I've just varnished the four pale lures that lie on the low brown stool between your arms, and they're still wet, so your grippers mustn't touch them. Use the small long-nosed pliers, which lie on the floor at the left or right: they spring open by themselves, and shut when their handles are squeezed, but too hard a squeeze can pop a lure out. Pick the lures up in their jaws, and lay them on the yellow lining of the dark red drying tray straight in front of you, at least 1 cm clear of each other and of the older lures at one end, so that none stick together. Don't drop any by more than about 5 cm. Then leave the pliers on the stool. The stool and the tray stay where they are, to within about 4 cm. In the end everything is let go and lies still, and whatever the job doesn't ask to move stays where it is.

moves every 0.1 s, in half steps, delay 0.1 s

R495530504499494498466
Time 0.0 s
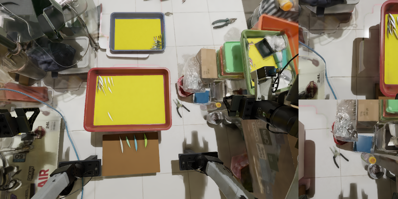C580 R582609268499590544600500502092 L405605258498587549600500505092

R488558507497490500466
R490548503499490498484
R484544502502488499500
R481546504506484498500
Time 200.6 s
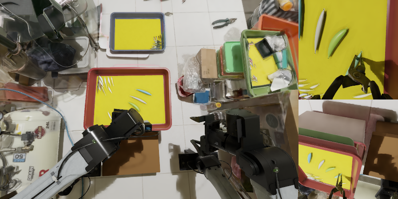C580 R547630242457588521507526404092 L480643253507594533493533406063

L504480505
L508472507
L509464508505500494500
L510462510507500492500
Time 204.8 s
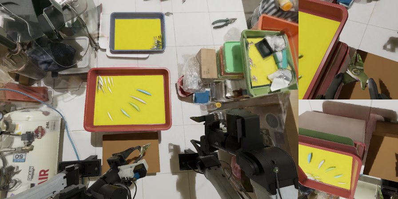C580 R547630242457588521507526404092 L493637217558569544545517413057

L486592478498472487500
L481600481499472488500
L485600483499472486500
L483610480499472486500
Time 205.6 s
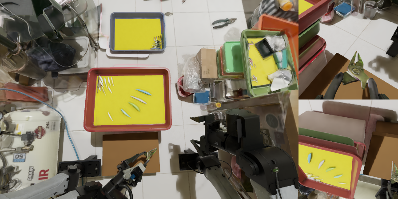C580 R547630242457588521507526404092 L499661206568552551561496421057

L462588506505482506500
L465576510508484507500
L464574509507488510500
L462570508507490512500
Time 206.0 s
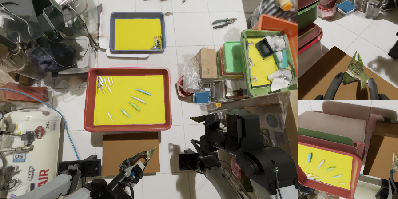C580 R547630242457588521507526404092 L499669205567550554565494424057

L462560508507492512500
L463548510507494512500
L463546510507494512500
L463548510507494512500
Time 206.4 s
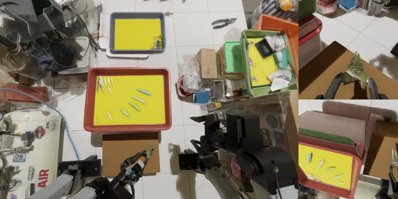C580 R547630242457588521507526404092 L499673205567550555566493425057

L463552510508494514500
L461554511508494514500
L463548510508496514500
L460542510508496514500
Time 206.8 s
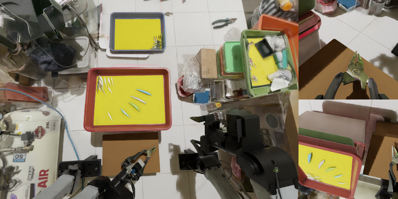C580 R547630242457588521507526404092 L499676205567550555566493426057

L460536510508496514500
L462534508508496514500
L462532508508496514500
L463532510508496514500
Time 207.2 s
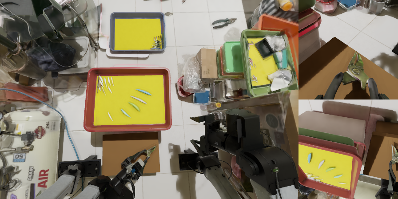C580 R547630242457588521507526404092 L499677205567550555566494425057

L470524510505496511500
L482512506504496505500
L492504503
L496504501
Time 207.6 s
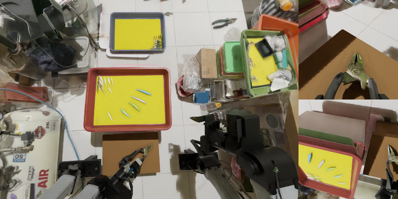C580 R547630242457588521507526404092 L495680206564552557568499426057

L497502502
hold
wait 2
L499512498500500503509
L498522497
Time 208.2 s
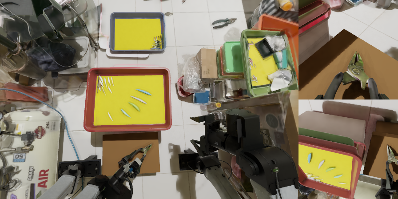C580 R547630242457588521507526404092 L494680206563551558568499427057

L496534495
L495536494
L494526495
L496518495
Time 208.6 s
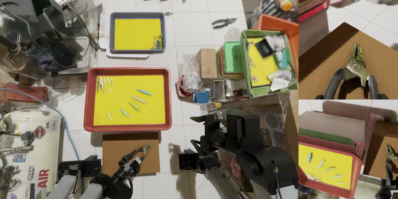C580 R547630242457588521507526404092 L493686206562552558568501427057

L501514494
L498518494
L499516496
L498514497
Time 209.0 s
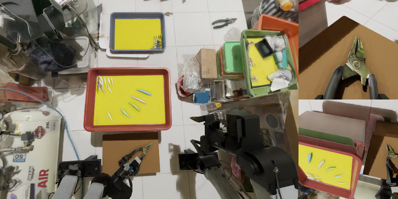C580 R547630242457588521507526404092 L493688205562552558568500427057

L499514496
L499514496
L500510497
L500506497
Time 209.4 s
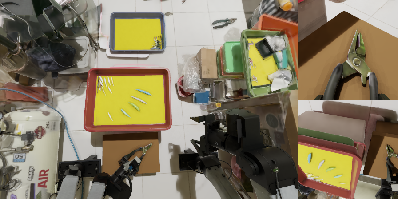C580 R547630242457588521507526404092 L493691205562552558568499427057

L500504497500502500533
L502502499500502500533
L502502499500502500517
hold
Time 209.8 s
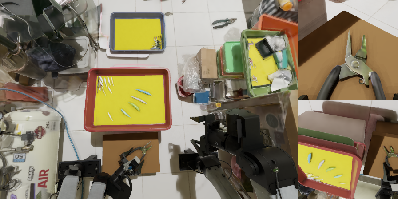C580 R547630242457588521507526404092 L493691205563552558569499427088

hold
hold
hold
hold
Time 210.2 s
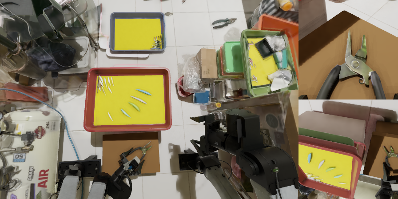C580 R547630242457588521507526404092 L493691205563551558568499427089

hold
hold
L500480497
L499460498
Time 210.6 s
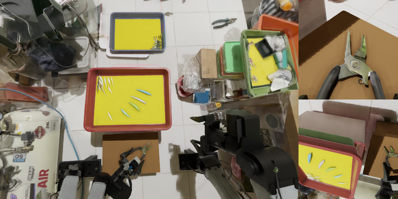C580 R547630242457588521507526404092 L492691205562552558568500427089

L503430498496500501500
L508412497493500498500
L518394494483500497500
L527386493476498501500
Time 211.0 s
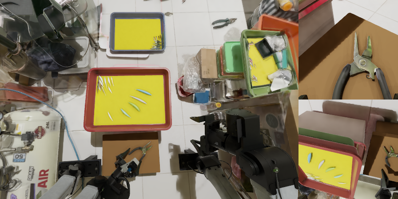C580 R547630242457588521507526404092 L488682205556559558566509426089

L533390491473498497500
L536402488472498493500
L527438490480498493500
L522462493487498489500
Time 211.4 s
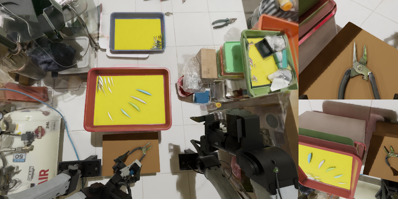C580 R547630242457588521507526404092 L490669204553568552566505425089

L516474495490498490500
L514476499493496490500
L513476501496496491500
L514474502496496491500
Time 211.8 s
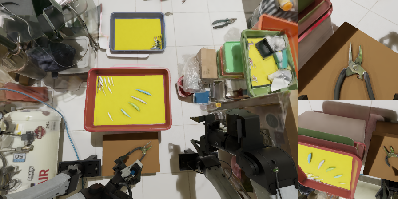C580 R547630242457588521507526404092 L491669204553568550566503425089

L514476502496496491500
L510484500498496494500
L503494500
hold
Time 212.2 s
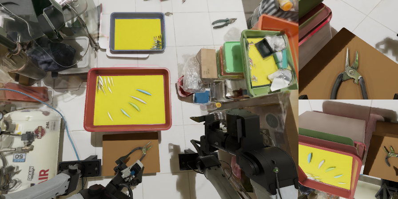C580 R547630242457588521507526404092 L492666204555567549567499426089

hold
hold
hold
hold
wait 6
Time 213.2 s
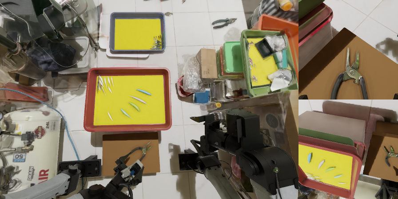C580 R547630242457588521507526404092 L492666204555567550568499427089

hold
hold
hold
hold
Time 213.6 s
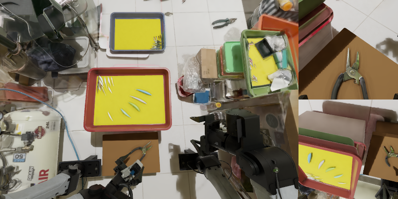C580 R547630242457588521507526404092 L492666204555567550568499427089

done
